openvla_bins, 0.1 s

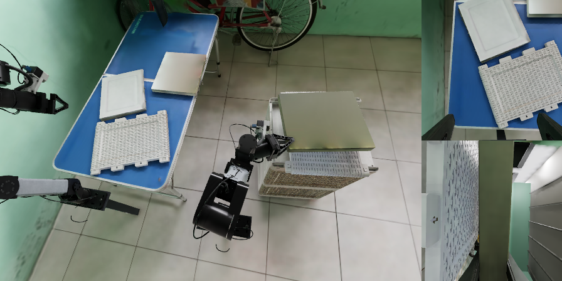R 285 5 730, 96 -27 7, -7 -47 -88, 25. L -572 -130 741, 18 -5 98, 98 11 -17, 92. Camera 864, -9 -43 -90

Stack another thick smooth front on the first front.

122 112 136 128 123 118 0 128 128 128 128 128 128 255
